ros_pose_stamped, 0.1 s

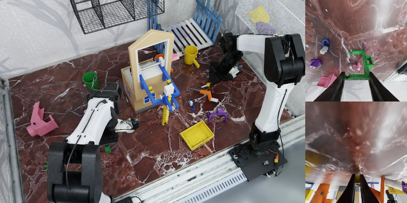R 338 -310 21, 1 36 -93, -100 4 0, 12. L 247 221 83, 3 26 -96, -99 11 0, 52. Camera -105 181 857, 47 -21 -86, -40 -92 0
right_pose: {position: {x: 0.3376, y: -0.3102, z: 0.0208}, orientation: {x: -0.682, y: 0.708, z: 0.126, w: 0.131}}
right_gripper: {position: 0.0119}
left_pose: {position: {x: 0.2469, y: 0.2207, z: 0.0831}, orientation: {x: -0.660, y: 0.740, z: 0.089, w: 0.099}}
left_gripper: {position: 0.0523}

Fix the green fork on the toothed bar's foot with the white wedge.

right_pose: {position: {x: 0.3361, y: -0.3106, z: 0.0471}, orientation: {x: -0.682, y: 0.708, z: 0.124, w: 0.132}}
right_gripper: {position: 0.0000}
left_pose: {position: {x: 0.2484, y: 0.2187, z: 0.1109}, orientation: {x: -0.657, y: 0.742, z: 0.086, w: 0.101}}
left_gripper: {position: 0.0117}
